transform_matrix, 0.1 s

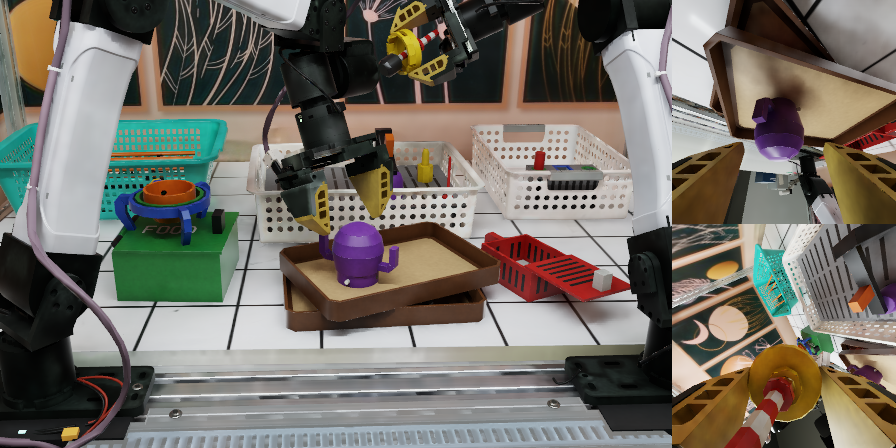R 445 -92 260, 7 90 -43, -44 -36 -82, 61. L 209 2 101, -30 -27 -91, 64 -77 1, 75. Camera -572 51 403, 93 -4 -37, -4 -100 0
right matrix: 0.895 -0.442 0.067 0.445 -0.246 -0.362 0.899 -0.092 -0.373 -0.821 -0.432 0.260; gripper: 0.061
left matrix: 0.705 0.641 -0.304 0.209 0.581 -0.768 -0.271 0.002 -0.407 0.014 -0.913 0.101; gripper: 0.075

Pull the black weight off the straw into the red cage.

right matrix: 0.864 -0.495 0.087 0.434 -0.302 -0.372 0.878 -0.100 -0.402 -0.785 -0.471 0.272; gripper: 0.049
left matrix: 0.836 0.520 -0.172 0.254 0.390 -0.785 -0.481 -0.004 -0.385 0.335 -0.860 0.150; gripper: 0.068
